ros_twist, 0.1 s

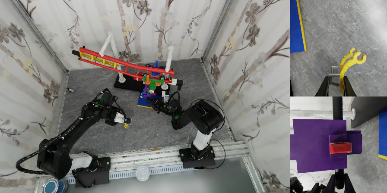R 324 -58 127, 63 77 -10, -5 -10 -99, 14. L 223 118 126, 10 -41 -91, -86 43 -29, 23. Camera -129 -4 961, 50 -3 -86, -10 -99 -2

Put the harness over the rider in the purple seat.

right_twist: {linear: {x: 0.000, y: 0.000, z: 0.000}, angular: {x: 0.00, y: 0.00, z: 0.00}}
right_gripper: {position: 0.000}
left_twist: {linear: {x: 0.036, y: -0.006, z: 0.065}, angular: {x: -0.34, y: -0.44, z: 0.18}}
left_gripper: {position: 0.010}
